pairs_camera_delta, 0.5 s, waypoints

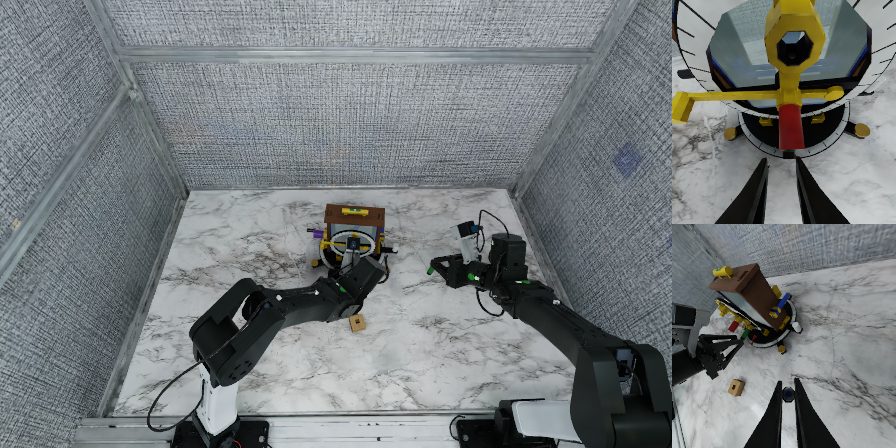R 251 95 877, -61 -15 78, 79 -9 60, 12. L 28 127 940, -2 -21 98, 99 12 4, 29. Camera 885, 0 -63 -78

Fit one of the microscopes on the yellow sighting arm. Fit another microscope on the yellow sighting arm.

R: position x=-58 y=+35 z=-35 rotation rx=-48.0 ry=-5.0 rz=+19.5 grip=-12 | L: position x=+38 y=+30 z=-129 rotation rx=+8.2 ry=+15.6 rz=+27.4 grip=+10
